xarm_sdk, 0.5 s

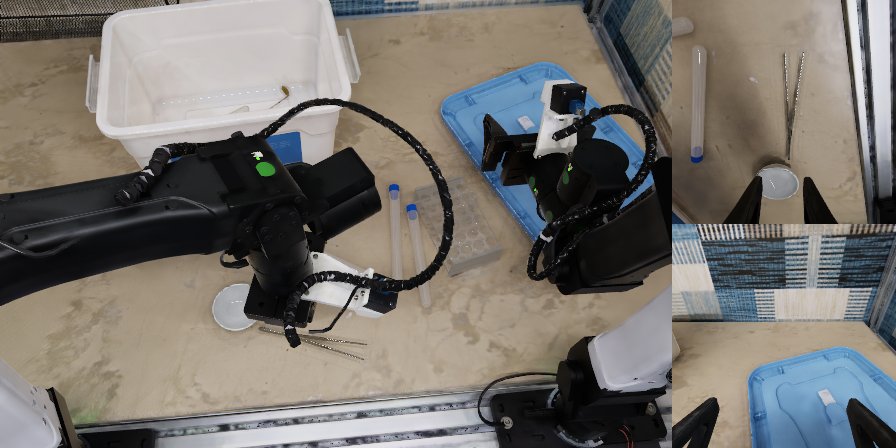R 368 -305 126, 99 4 -12, 3 -100 -3, 94. L 136 21 109, 1 -7 -100, -96 29 -3, 30. Camera -119 -1 714, 51 -5 -86, -9 -100 0
right.set_servo_cartesian([368.3, -304.6, 125.8, -165.3, -82.7, -12.6])
right.set_gripper_position(850)
left.set_servo_cartesian([135.8, 21.4, 108.8, -178.1, -3.3, -107.3])
left.set_gripper_position(269)

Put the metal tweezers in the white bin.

right.set_servo_cartesian([368.3, -304.6, 125.9, -165.3, -82.8, -12.7])
left.set_servo_cartesian([129.6, 21.5, 68.0, -179.5, -0.2, -108.4])
left.set_gripper_position(271)
